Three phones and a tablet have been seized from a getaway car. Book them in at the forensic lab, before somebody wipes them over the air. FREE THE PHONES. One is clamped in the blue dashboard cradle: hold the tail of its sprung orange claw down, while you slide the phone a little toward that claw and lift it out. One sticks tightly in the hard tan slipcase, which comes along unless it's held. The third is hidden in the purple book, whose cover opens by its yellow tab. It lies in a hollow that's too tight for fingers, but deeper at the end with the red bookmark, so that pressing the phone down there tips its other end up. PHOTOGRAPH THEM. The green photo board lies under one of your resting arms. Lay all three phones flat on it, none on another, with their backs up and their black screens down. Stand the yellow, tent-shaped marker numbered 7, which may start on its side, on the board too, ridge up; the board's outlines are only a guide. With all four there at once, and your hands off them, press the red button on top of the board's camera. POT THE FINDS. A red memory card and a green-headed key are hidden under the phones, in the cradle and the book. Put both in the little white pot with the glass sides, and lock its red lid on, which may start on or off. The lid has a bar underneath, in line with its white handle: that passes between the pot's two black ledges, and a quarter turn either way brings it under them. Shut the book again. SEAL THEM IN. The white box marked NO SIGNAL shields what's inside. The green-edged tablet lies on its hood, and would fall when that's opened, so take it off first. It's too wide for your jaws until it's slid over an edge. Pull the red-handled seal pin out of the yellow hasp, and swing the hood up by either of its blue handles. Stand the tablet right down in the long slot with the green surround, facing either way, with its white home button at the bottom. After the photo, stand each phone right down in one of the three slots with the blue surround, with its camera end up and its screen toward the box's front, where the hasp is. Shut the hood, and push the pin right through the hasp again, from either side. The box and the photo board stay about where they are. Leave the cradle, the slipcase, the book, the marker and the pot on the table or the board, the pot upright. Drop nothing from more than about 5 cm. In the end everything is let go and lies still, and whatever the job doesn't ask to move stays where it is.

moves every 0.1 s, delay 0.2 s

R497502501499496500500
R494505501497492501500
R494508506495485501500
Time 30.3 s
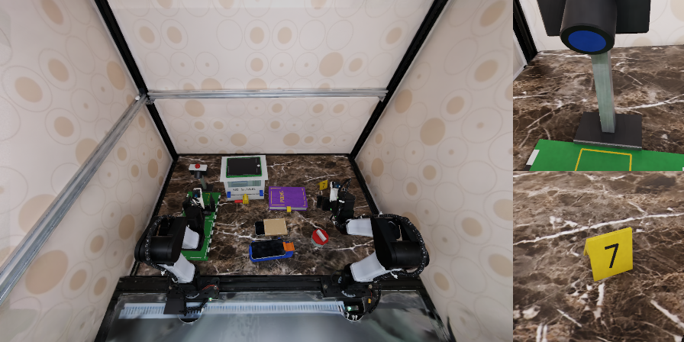C550 R590706380501548588600500500095 L432698374484522596599511514095

R497509512493480501500
R502507521493477501500
R503505524493474501500
R503504523494476500477
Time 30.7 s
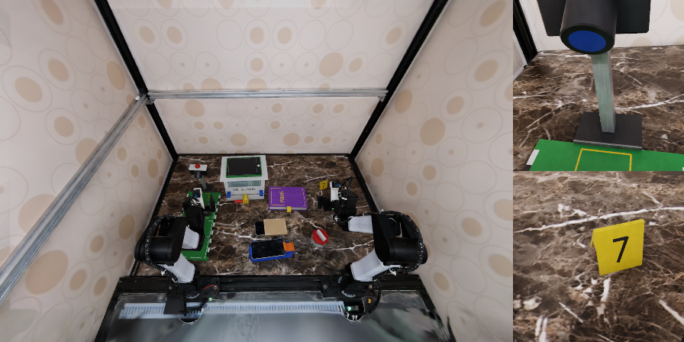C550 R591709382491553584600502510095 L432698374484522596599511514095

R502504517495480500477
R499504512496484500488
R499504507497487500500
R500502507498491500500
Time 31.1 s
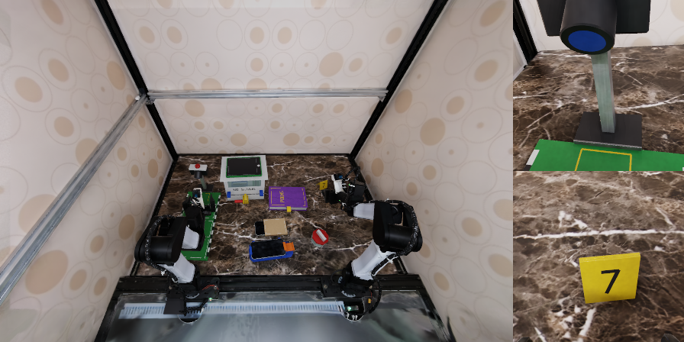C550 R595709391477557579596502527073 L432698374484522596599511514095

R502500506499494499500
R502499507500496499500
R503498507501497499500
R504498508
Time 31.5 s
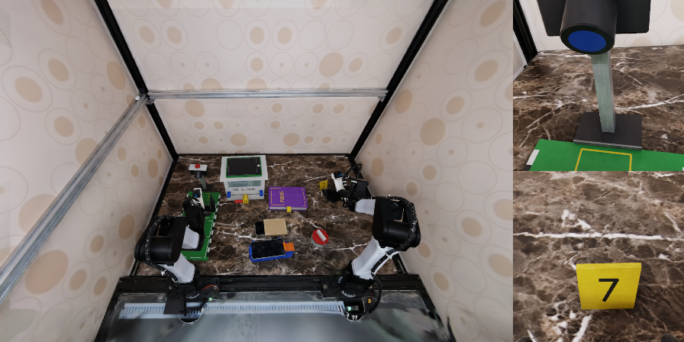C550 R596709393472558576594502533073 L432698374484522596599511514095

R505497507
R504496507502499500500
R503497505
R501499503
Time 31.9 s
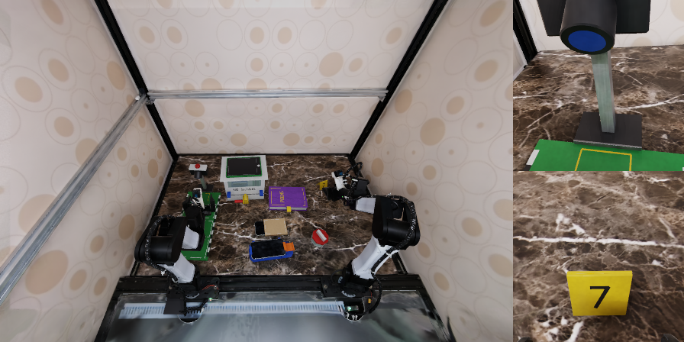C550 R597709395473558577594501533073 L432698374484522596599511514095

R501499503
R501499504
R501499503
R501498504
R500496504
R500495504
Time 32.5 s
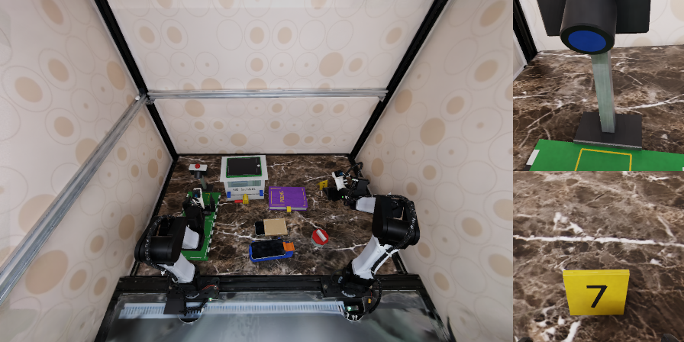C550 R598710395472558576594501533073 L432698374484522596599511514095

R499497502
hold
hold
hold
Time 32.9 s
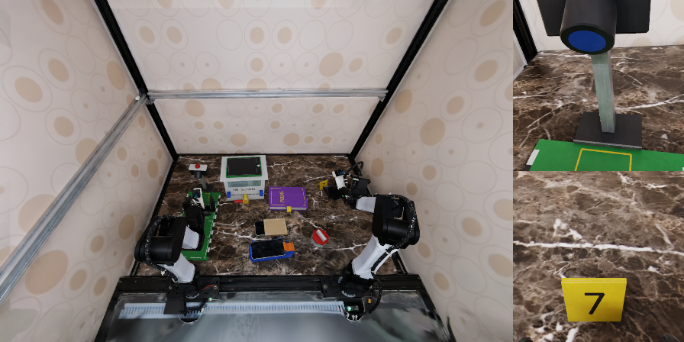C550 R598708396472557577594500534073 L432698374484522596599511514095

R500501502500500500495
R499501505501501500495
R496505512501501500492
R492508518501501500494
R492511520
